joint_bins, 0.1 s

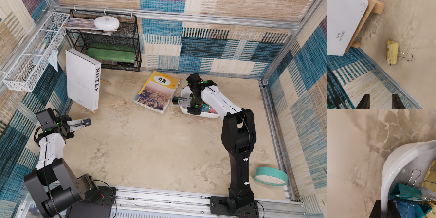R joints 23 127 107 -59 -1 -60, 434 -119 64, 14 8 -99, 98 -12 13, 7. L joints 36 69 37 -17 12 101, 283 466 117, 62 22 -75, -70 -25 -66, 25. Camera -99 0 928, 52 3 -85, 8 -100 1

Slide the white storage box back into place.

127 131 134 125 128 134 6 128 128 128 128 128 128 76
